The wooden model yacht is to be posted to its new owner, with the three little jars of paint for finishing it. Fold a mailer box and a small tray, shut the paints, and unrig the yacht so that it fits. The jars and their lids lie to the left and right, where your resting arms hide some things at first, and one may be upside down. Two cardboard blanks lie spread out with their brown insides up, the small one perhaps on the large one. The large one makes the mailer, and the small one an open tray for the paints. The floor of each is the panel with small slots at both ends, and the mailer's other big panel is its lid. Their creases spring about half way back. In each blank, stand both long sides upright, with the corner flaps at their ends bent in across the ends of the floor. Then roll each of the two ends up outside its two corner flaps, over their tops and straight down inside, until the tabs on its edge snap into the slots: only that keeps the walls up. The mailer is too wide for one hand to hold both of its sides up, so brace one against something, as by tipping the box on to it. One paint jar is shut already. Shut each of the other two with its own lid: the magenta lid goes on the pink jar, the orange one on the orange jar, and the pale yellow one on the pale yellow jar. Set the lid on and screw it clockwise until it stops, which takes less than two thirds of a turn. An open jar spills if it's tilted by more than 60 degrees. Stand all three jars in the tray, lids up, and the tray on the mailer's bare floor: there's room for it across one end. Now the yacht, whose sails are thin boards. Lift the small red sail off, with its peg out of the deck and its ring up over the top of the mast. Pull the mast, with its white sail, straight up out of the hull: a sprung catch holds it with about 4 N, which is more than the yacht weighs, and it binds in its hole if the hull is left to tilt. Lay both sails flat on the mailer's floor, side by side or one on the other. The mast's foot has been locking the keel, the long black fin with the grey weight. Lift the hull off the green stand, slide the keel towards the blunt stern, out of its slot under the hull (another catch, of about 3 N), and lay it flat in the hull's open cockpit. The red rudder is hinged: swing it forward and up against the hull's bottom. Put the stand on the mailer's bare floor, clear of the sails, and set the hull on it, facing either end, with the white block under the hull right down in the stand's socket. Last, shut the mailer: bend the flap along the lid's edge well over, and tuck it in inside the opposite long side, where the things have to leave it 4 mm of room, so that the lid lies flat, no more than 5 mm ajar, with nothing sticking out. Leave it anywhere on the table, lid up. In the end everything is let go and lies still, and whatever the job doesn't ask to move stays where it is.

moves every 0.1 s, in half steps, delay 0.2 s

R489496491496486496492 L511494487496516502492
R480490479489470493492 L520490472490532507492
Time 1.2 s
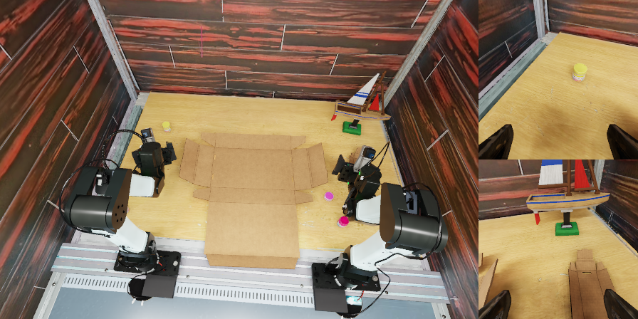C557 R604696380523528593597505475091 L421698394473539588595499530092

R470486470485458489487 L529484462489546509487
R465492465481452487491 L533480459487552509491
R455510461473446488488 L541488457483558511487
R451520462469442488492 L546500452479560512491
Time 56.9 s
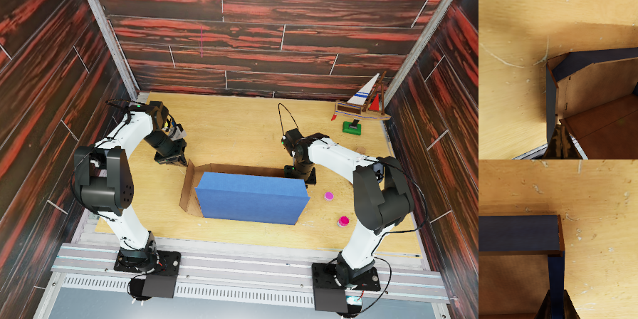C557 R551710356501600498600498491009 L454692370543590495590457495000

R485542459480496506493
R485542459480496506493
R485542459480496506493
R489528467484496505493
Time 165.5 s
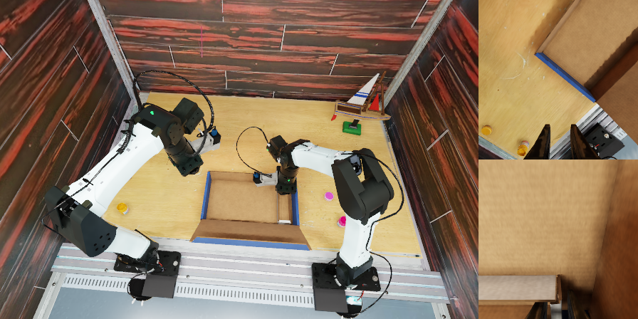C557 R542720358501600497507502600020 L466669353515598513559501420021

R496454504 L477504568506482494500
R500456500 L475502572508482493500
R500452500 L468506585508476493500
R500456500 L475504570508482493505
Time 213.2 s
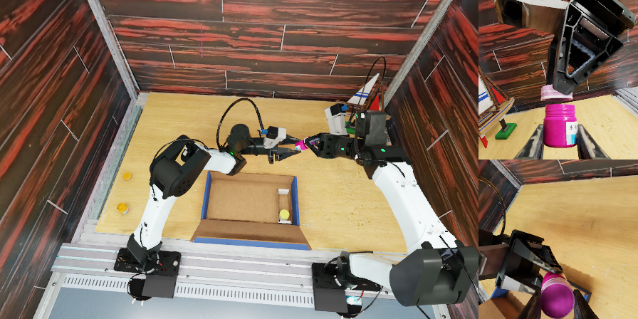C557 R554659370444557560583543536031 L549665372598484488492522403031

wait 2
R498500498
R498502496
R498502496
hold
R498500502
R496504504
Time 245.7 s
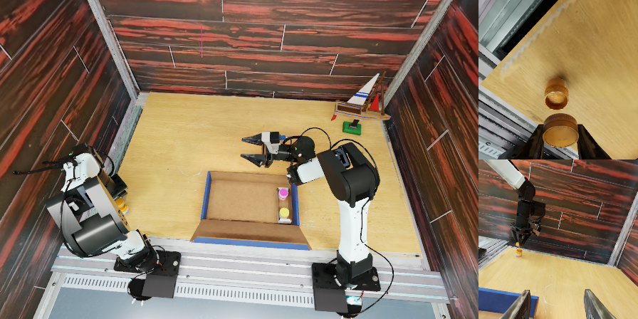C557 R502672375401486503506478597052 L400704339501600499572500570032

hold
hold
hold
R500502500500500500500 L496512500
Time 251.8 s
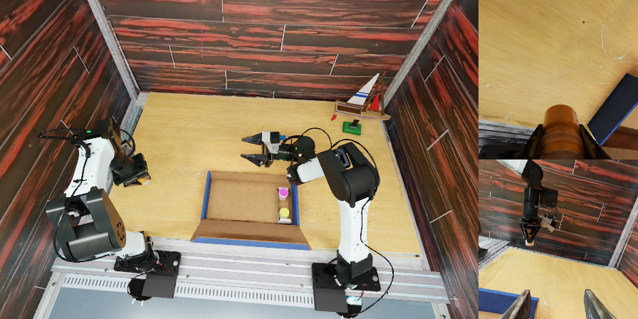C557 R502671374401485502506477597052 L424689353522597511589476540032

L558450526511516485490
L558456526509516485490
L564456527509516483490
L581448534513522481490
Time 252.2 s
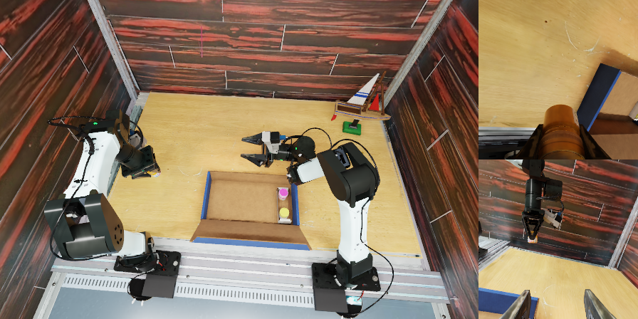C557 R502671374401485502506477597052 L433682356529595514591468528032

L562456527511516483490
L562458529511514483490
L569460533511516483490
L585454540513522481490
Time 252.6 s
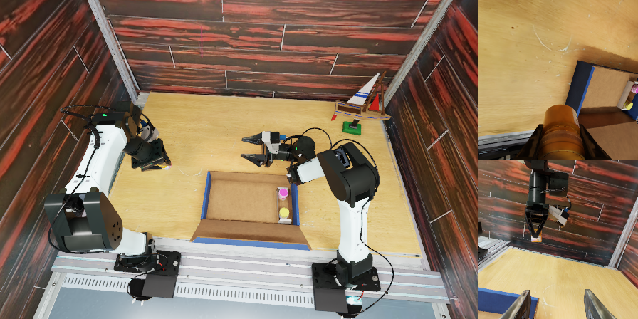C557 R502671374401485502506477597052 L442678360536592514591462516032

L567460535513516485490
L565460537515516483490
L569460539515516483490
L586454548517522481490
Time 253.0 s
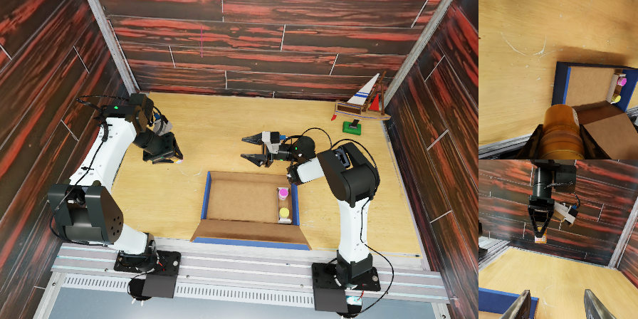C557 R502671374401485502506477597052 L452674364543589513590456506032

L569460539515516483490
R476496500 L569458539517516481490
R458492501 L569458537517516481490
R446488504 L577454542517520481490
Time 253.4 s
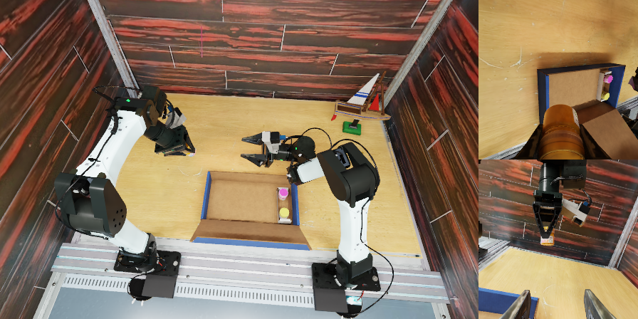C557 R502671374401485502506477597052 L462671369549586512587451495032

R447484510 L573458538517518483490
R453486516 L548466528513512485490
R459488519500506502500 L529472518509506489490
R463490517500506502500 L519474513507502491490
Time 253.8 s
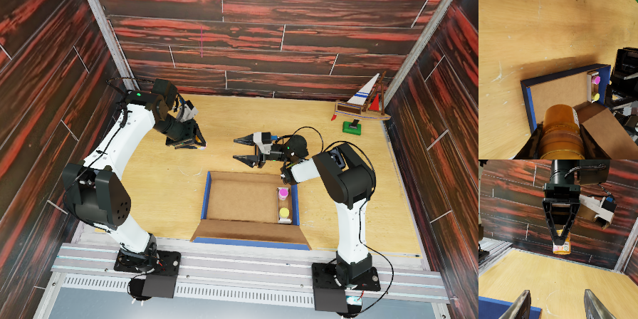C557 R495671373401486500503477597052 L471668374555583512583446486032

R467488515500506502500 L517476513507502491490
R473488514500506502500 L515478511508502493490
R475486514502506502500 L515478511508502493490
R477486514502506502500 L513480509506502494490
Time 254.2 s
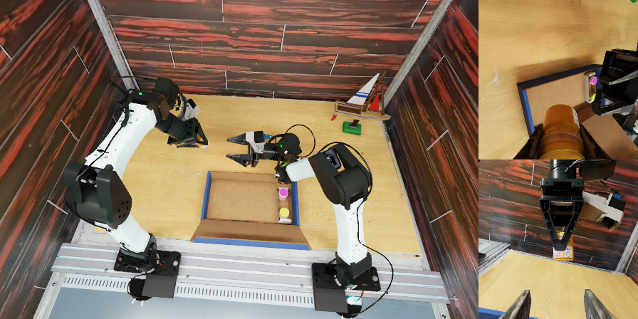C557 R490670373401486500503478598052 L472667374557582512582445484032

R477486512502506504500 L510488505504502496490
R477488512 L506496504
R483488511
R489486511
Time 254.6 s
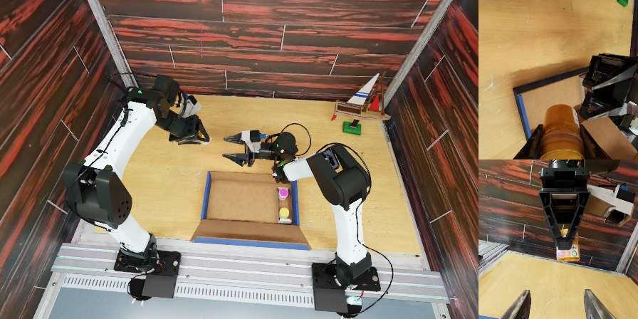C557 R487670374401486501504478598052 L473665375559580514581444482032

R493486511
R493484511
R493484511
R493484509
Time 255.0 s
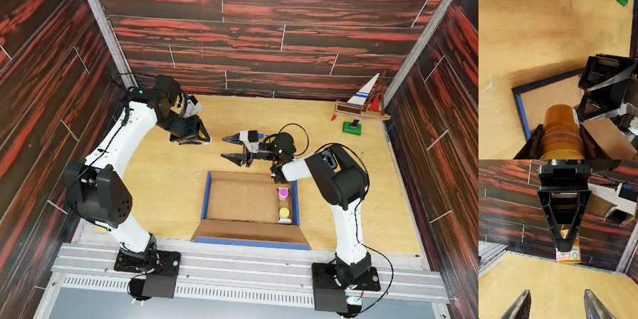C557 R486670374401486502505479598052 L474665375559580513580443482032

R494488506
R496496504
hold
hold
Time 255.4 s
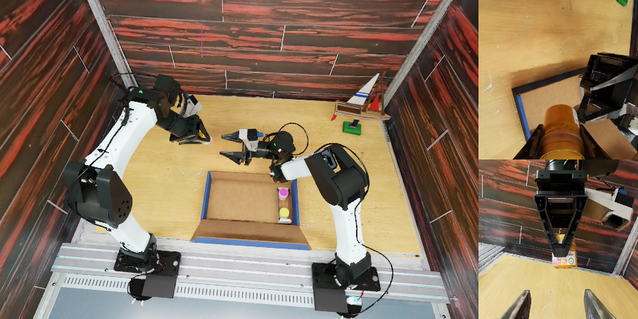C557 R485669375401485503506478597052 L474665376559580513580443482032

hold
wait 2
R484494503
R468486506
R457482509
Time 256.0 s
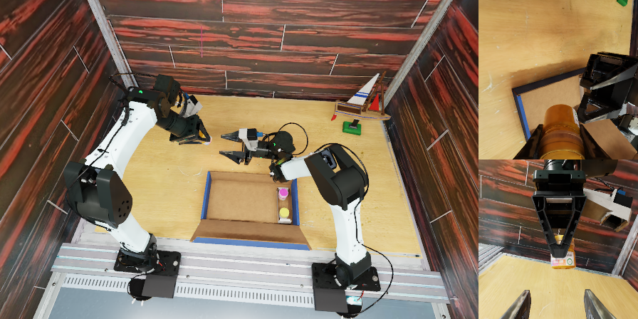C557 R485669375401485503507477597052 L474665376559580513580443482032

R453484510
R471494510
R483504507496502496500
R490508507
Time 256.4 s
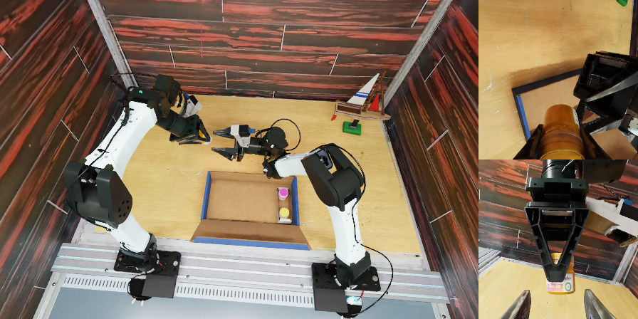C557 R478665376401483502506476597052 L474665376559580513580443482032

R490504505
R488500503
R490500501
R494500500
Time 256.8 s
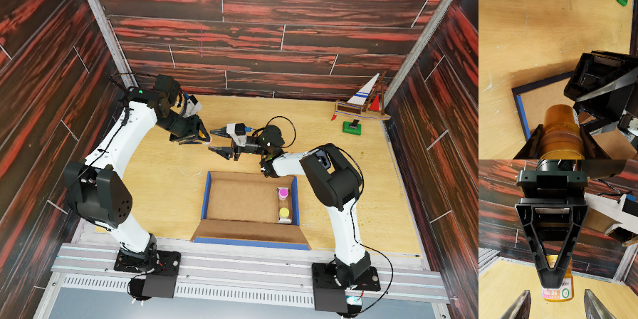C557 R476665377401485503506477597052 L474665376559580513580443482032

hold
hold
R500500500500500500467
R500500500500500500467
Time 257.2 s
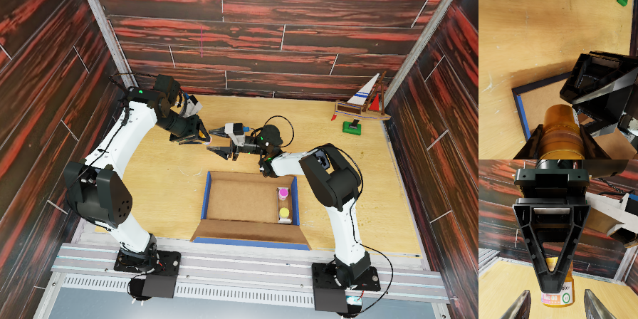C557 R475665377401485503506477597052 L474665376559580513580443482032

R500500500500500500483
R500500500500498500489
R500500500500498500489
R500500498500498500489
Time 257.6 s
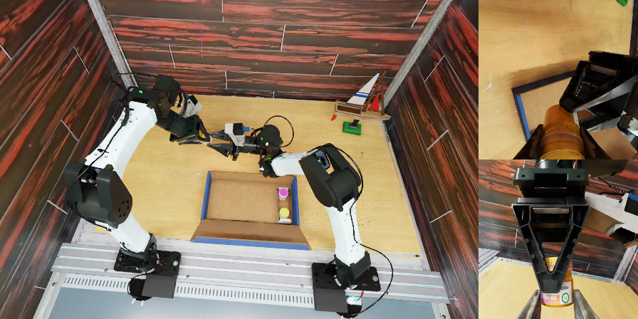C557 R475665377401485503506477597031 L474665376559580513580443482032

hold
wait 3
L500500498500500500522
L500500498500500500522
L500500498500500500517
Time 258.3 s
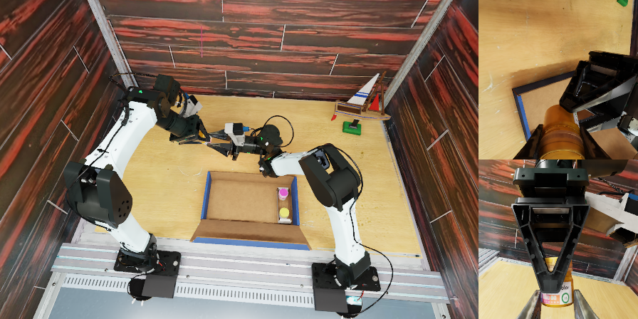C557 R475665377401485503506477597031 L474665376559580513581444482034

hold
hold
hold
hold
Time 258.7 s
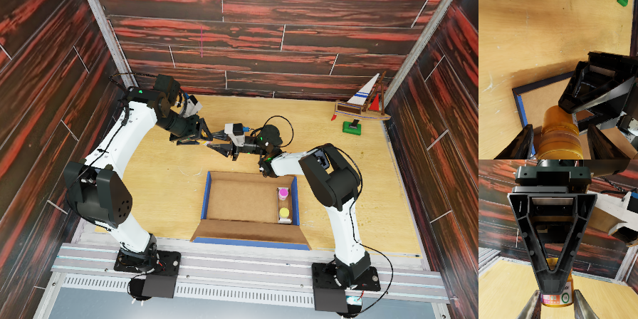C557 R475666377401485502505477597031 L474665376559580513581444482053

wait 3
L492492499
L488486499
L484482499
L484478499
L480480500
L484486499
L490492497471468492500
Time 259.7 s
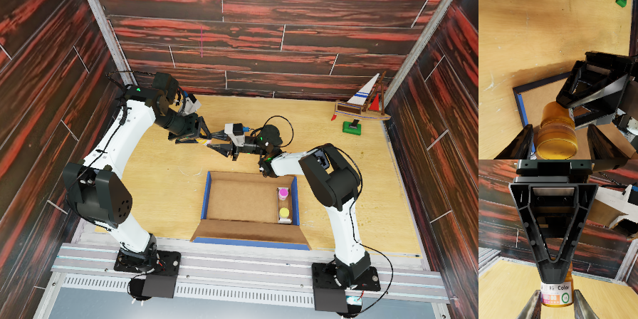C557 R475666377401485502505477597031 L473663376559580514581444482053

L494496496447434484500
L496500498424404480500
L494500500414388477500
L494500500408382475500
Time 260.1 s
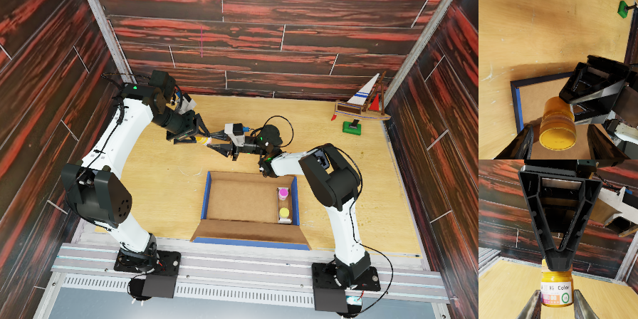C557 R475666377401485502505477597031 L472661375559580514580440502053

L494500500406378475500
L494500500404376475500
L494500500402374475500
L494500500402372475500
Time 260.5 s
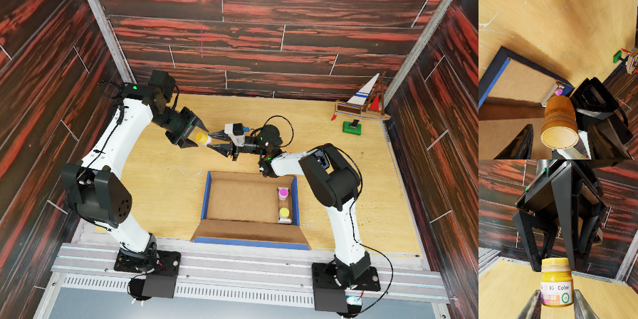C557 R475666377401485502505478597031 L472661375559580514555447564053

L494500500402372475500
L494500500428406481500
L494500500453442488500
L494500500475468494466
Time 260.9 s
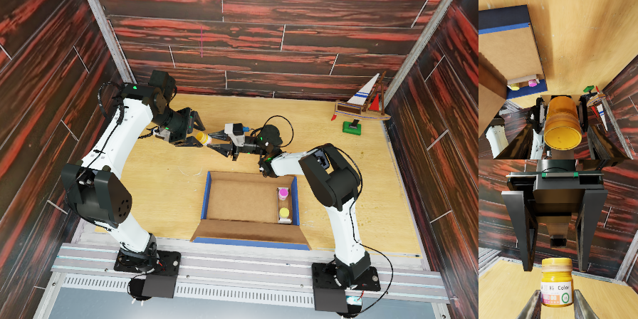C557 R475666377401485502505478597031 L472661375559580514502481598053

L494500500486482497466
L494500500490490499481
L494502496492494499489
L496500496494496498489
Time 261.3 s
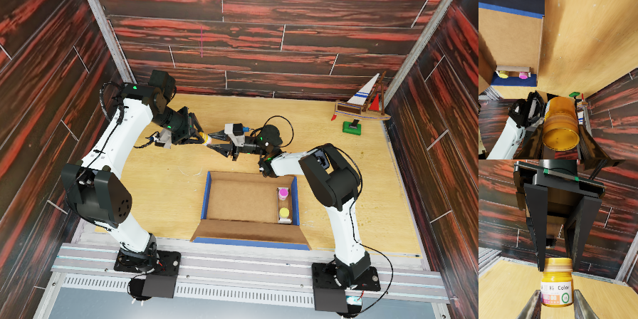C557 R475666377401485502505477597031 L472661375559579515484494598031

L496502498496498498489
L498502498
L498502498
L498504498
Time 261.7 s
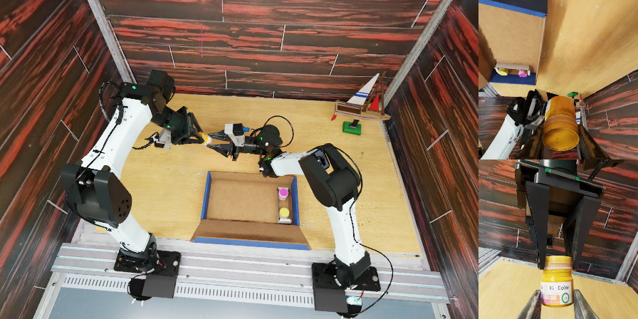C557 R475666377401485502505477597031 L472660375559579515481496598031

L498504498
L502508500
L506514502
L508514501
L506516500
L506516500
L504516500
L504514500
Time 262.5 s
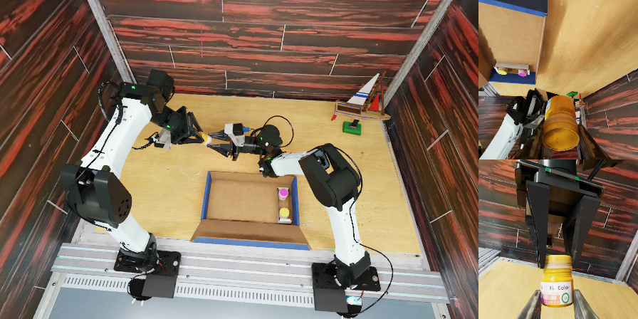C557 R475666377401485502505477597031 L472660375560579515481496598031

L504514500
L502512500
L500510500
L500508500
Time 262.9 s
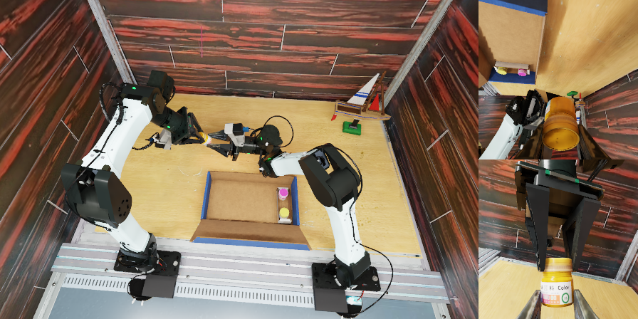C557 R475666377401485502505478597031 L472661376560578515481496598031

R502496500 L500506498
R502496500 L500506498
R500494498 L500506498
R500494498 L500504498
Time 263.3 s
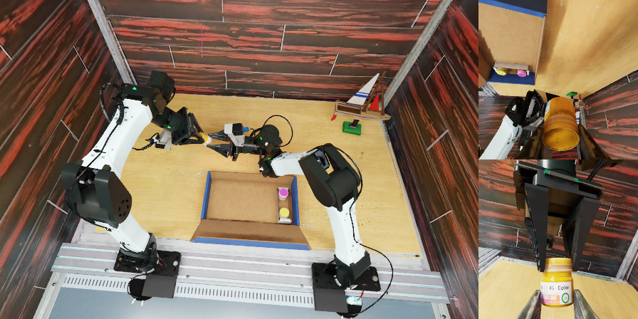C557 R475666377401486502505479598031 L472661376560579515480496598031

R500494498 L502504498
R502494500
R500494498
R500494498 L500502496
R500494498 L500502496
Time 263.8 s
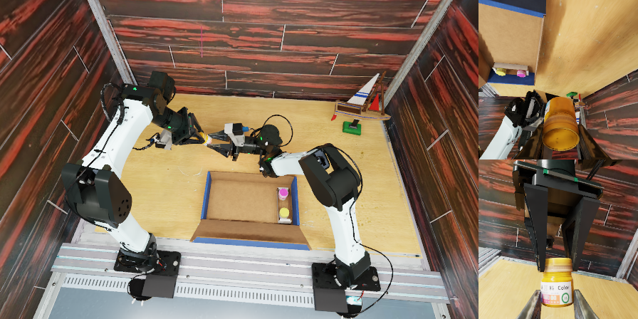C557 R475666377401486503505479598031 L472662376560579515481496598031

R500494498 L500502496
R500494498
R500494498 L500502498525534508490
R500494498 L500502498551568514490
R500494498 L500502498572596519490
R500494498 L500502498584612522490
R500494498 L500500500588618523490
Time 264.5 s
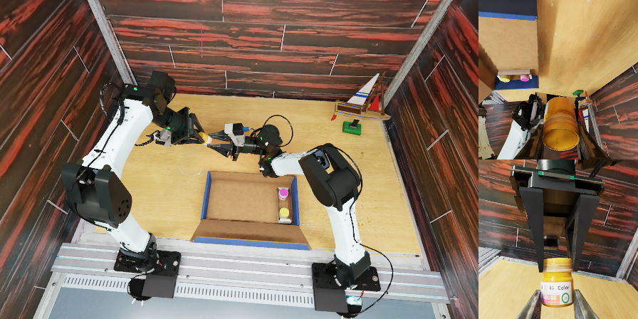C557 R475666377401486502505479598031 L472662376560579515497483599031

R500494500 L498502500592622525490
R500496500 L498502500594624525490
R500496498 L498500500594626525490
R500496498 L498500500594626525490
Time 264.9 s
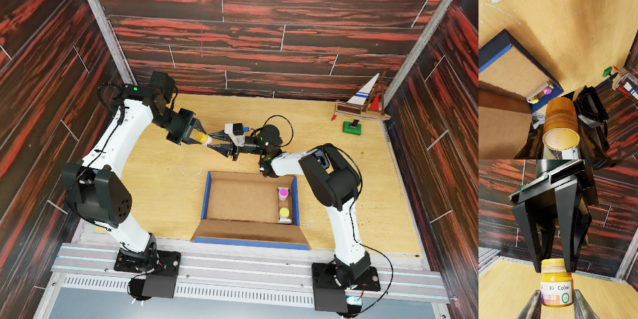C557 R475666377401486502506478597031 L472662375560579514548450572031

L500500502596626525490
L498500502596626525490
L496500504596624525490
R500504504 L494500504596626525490
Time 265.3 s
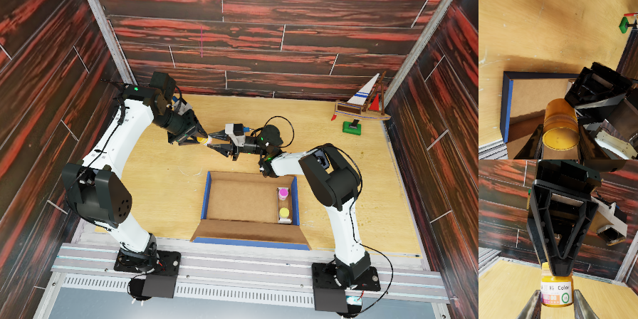C557 R475665377401485502505476597031 L472662375560579513579439507031

R498504504 L494500506598626525490
R498502504 L500500500500500500490
R500502504 L500500500500500500490
R500502504 L500500500492490499490
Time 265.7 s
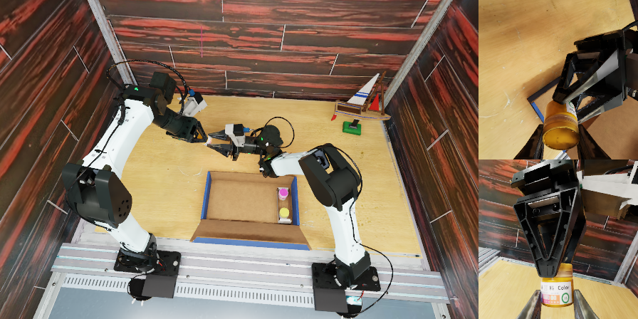C557 R475665377401485502505476597031 L472663375559580513571457445031

hold
hold
L500498500502502500514
L500498500502502498510
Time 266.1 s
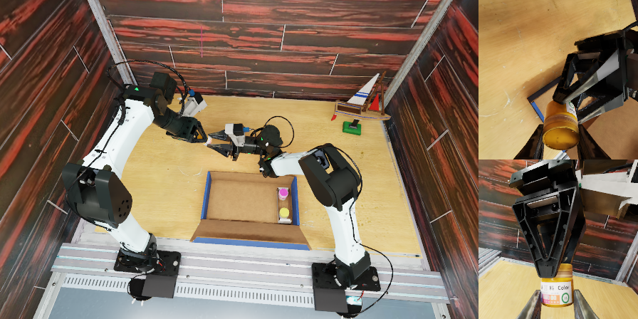C557 R475665377401485502505477597031 L472663375558580513573455449031

L500498500502502498507
R500510500 L501488510506502496500
R500512498 L501484512508502495500
R500512496 L503484512508500495500
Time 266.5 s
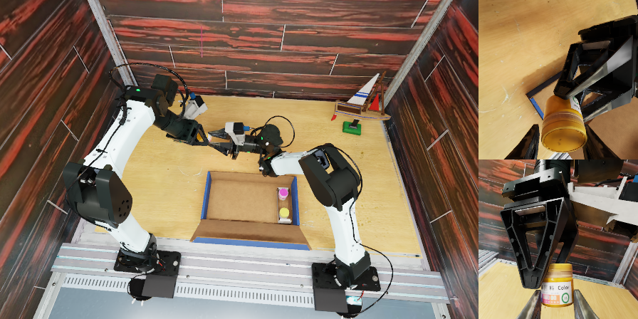C557 R475664377401484503507476597031 L472665374557581511573455449041

R500514496 L505484510508500495500
R500512496 L505484510508500495500
R500512496 L501480508506500496500
R502510496 L498480506506500496500
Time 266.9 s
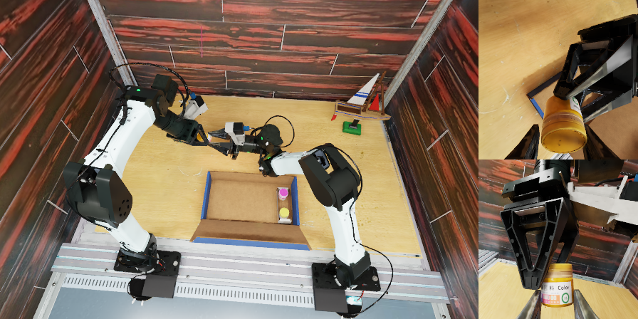C557 R475664377401484503506477597031 L472665374557581511573455448041

R502508496 L498484502
R502506496 L496494498
L496496498500500500478
L496496498500498500478
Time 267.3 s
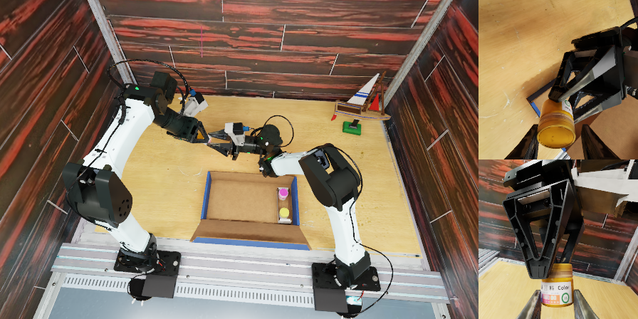C557 R475665377401485503506478597031 L472662375559580513572456447041

L500496496500500498488
L500498496498500500489
L500498496498500500489
L500498496
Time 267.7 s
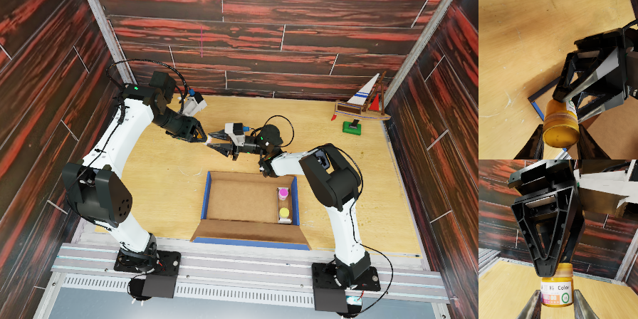C557 R475665377401485502506477597031 L472662375559580513572456447031

L500498496
hold
R498504502
hold
R500504502
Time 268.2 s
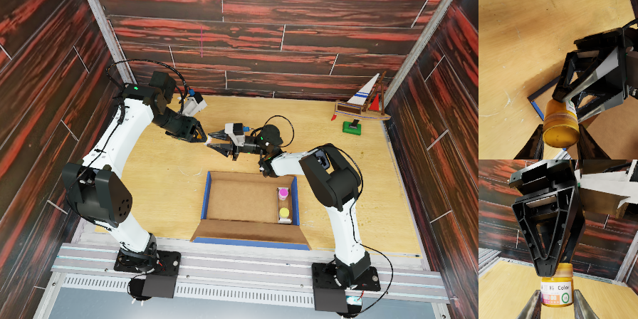C557 R475665377401485502505477597031 L472662375559580513572456447031

R500504502
R498504502
R498504502
R498504502
R500504504
R500504502
R500504502
R498504502
R498504502
R498504502
R500504502
R500504502
R500504502
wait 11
L500500500527536506490
L500500500553570512490
L500500500575600516490
L502498500586616519490
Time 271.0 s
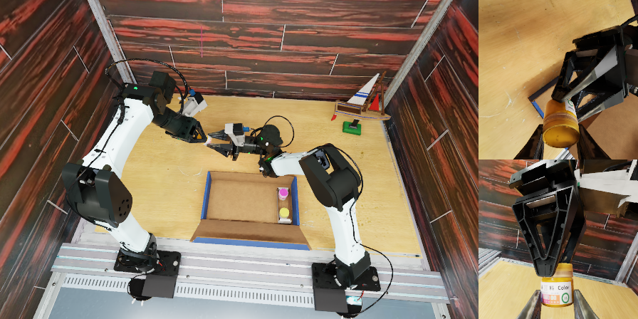C557 R475665376401485502505477597031 L472662375558580513569459441031

L504498500592626521490
L504498498594630521490
L504498498596634521490
R500504498 L500500500500500500490
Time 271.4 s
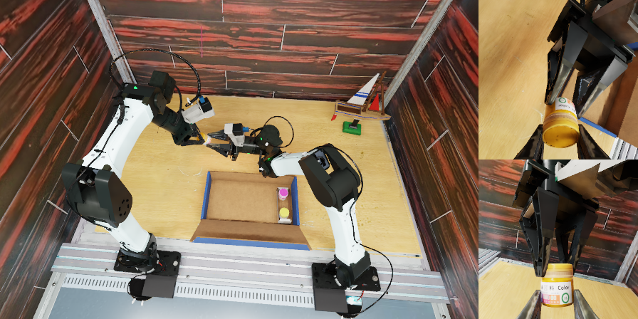C557 R475665376401485502506477597031 L471662376557581514532494405031

R502508498490496497490 L500500500500500500490
R502508498488494497490 L502500500496494498490
R502506500496498496490
R502506502 L502498504
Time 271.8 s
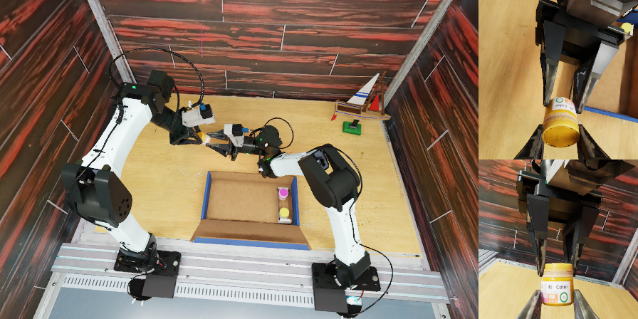C557 R474664376401484503507475597031 L470662376557581514516506401031

R502504504 L502498506
R504504504 L502498506
R502504504 L502498506510510501490
R502504504 L502498506516518503490
R502504504 L502498506520526504490
